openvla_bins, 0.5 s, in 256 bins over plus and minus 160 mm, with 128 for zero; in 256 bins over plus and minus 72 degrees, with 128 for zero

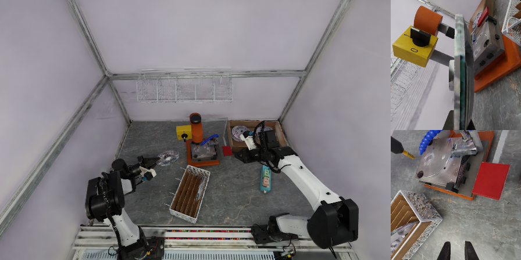R 216 132 808, -58 17 79, 81 1 59, 15. L -201 158 847, 85 -39 35, 22 87 44, 6. Camera 882, -2 -66 -75

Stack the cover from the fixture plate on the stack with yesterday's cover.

108 135 96 201 96 80 140 171 137 77 63 157 103 0
